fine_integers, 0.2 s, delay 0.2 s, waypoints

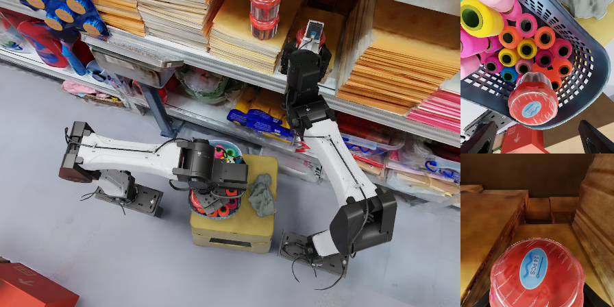R 463 -112 84, 98 1 -18, 1 -100 2, 67. L 53 42 -82, -2 2 -100, -64 -77 -1, 86. Camera -91 -76 705, 32 11 -94, 29 -96 -1
46329,-11203,8448,24054,313,20062,6687,5326,4197,-8174,-29394,10677,363,8624

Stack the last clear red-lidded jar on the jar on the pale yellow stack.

45718,-11310,8570,23993,347,20195,8816,5353,4839,-11044,-29100,10611,1921,8184
